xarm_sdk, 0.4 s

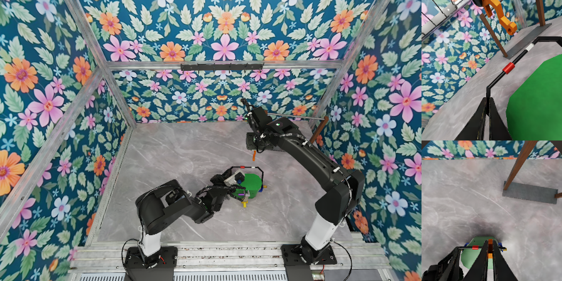R 386 -124 238, 48 -1 -88, -2 -100 0, 8. L 319 -13 126, 90 -40 -16, -40 -68 -61, 6. Camera -114 71 888, 63 0 -78, -2 -100 -1
right.set_servo_cartesian([385.7, -124.3, 237.8, -179.9, -28.9, -1.1])
right.set_gripper_position(69)
left.set_servo_cartesian([318.5, -13.4, 125.8, -104.4, -51.1, -102.3])
left.set_gripper_position(53)

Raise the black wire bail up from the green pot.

right.set_servo_cartesian([378.9, -126.6, 219.4, -180.1, -27.9, -2.0])
right.set_gripper_position(0)
left.set_servo_cartesian([318.7, -13.3, 125.8, -104.5, -51.2, -102.3])
left.set_gripper_position(0)
